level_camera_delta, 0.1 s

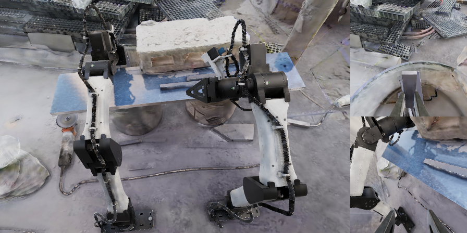R 43 485 389, -86 44 27, 51 64 58, 42. L -250 549 652, -7 46 89, 100 1 7, 12. Camera 920, -2 85 53, 100 2 0

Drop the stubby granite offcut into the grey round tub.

R500500500500500500499 L501462497512500500488
